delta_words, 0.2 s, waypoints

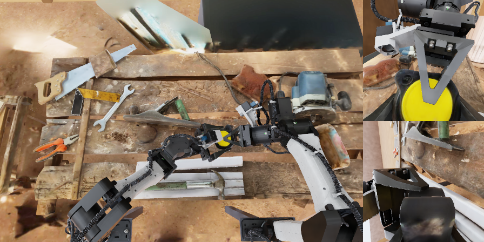R 164 738 153, -81 59 1, 58 80 13, 40. L 145 741 154, 96 11 27, 28 -1 -96, 75. Camera 924, 0 96 28, 100 0 0

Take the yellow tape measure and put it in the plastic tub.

R up 5 away 1 tipaway 1 close 40 L near 1 tipaway 0 close 42
